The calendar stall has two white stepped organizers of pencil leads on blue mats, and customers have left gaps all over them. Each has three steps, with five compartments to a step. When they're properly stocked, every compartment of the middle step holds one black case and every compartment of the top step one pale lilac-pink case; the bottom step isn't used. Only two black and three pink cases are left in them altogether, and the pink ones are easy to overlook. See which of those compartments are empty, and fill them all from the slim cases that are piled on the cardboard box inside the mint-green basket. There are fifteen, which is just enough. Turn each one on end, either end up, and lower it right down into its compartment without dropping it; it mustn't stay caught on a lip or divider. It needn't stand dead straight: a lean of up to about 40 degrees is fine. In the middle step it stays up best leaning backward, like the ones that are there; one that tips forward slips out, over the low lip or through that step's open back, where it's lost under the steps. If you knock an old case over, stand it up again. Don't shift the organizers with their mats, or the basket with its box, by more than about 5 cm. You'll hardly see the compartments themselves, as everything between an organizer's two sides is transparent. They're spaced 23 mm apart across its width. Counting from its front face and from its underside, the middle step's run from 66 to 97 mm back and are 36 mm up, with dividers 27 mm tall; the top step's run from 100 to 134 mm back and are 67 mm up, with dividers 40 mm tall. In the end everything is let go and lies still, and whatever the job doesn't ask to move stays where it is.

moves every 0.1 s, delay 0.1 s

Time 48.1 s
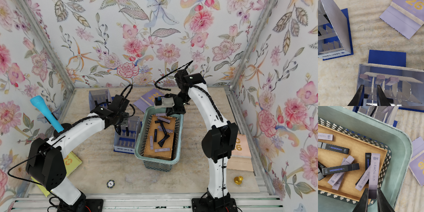C551 R510669375449586503486488598013 L451685380497583556599510490018

R453479533505513534500 L529476494496531481516
R448484532501512539500 L530475498499536479508
R446481531501509542500 L533471499503540477500
R447474523500504543500 L535463498509542475500
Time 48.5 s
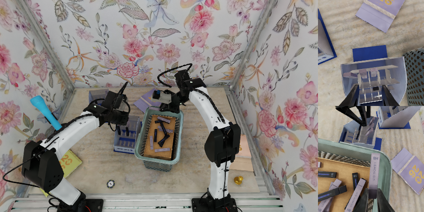C551 R499669382428569512505489599013 L457683378526585546593492464034

R450466513501500543500 L536455498513543473500
R456460499501495542500 L532448496518543472500
R463458489500491540500 L529442494522543471500
R471458478500486536500 L523436491526543471500
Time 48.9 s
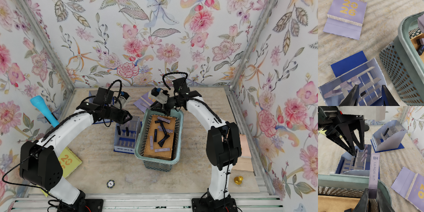C551 R488668382409541510511500599013 L464676378560572535570475433034

R478461470500483533500 L519432487530542470500
R485466471502483526500 L512429484533541469500
R490470473503485520500 L507427480535539469500
R493472484506489513500 L508435480533534472500
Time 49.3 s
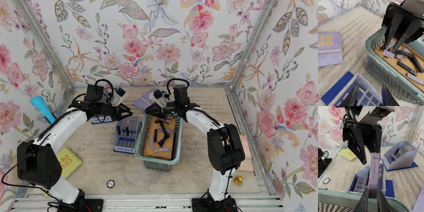C551 R483664374401517498499508600013 L467663376586545523536478409034

R496477490506493509500 L511442480531528476500
R496482494506495506500 L520458485523521482500
R497487496506497504500 L525472489517514488500
R497491497505497503500 L523483492511509492500
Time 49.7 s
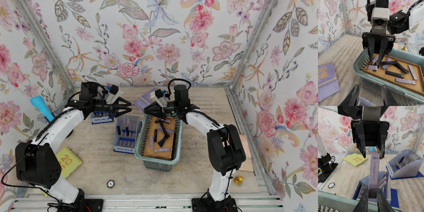C551 R483660373401511494495506600013 L471652373596525513514495401034

R497492497504498503500 L521491493506506494500
R497493498504498502500 L511492496504504496500
R498496499503499501500 L505492498503502497500
R499498500 L502493498502502497500
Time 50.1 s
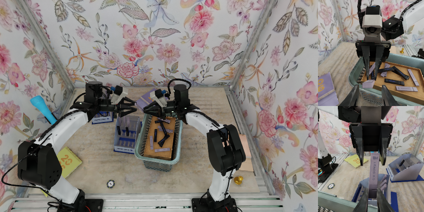C551 R482658372401509493493503600013 L476651372597522510511498401034

R500498501 L502494497502502498500
R500498501 L501495497501502498500
R500498501 L501496496501502498500
L501496496501502498500
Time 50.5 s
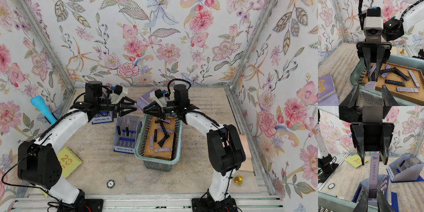C551 R482658372401509493493503600013 L476650373597521510511499401034

L501497496
L501497497
L501497497
L500498498
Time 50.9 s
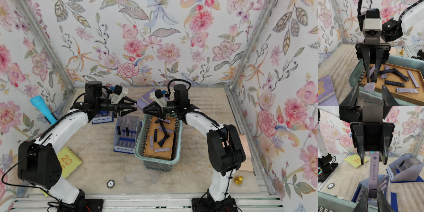C551 R482658372401509493493502600013 L476650372598520509509499400034

hold
hold
hold
hold
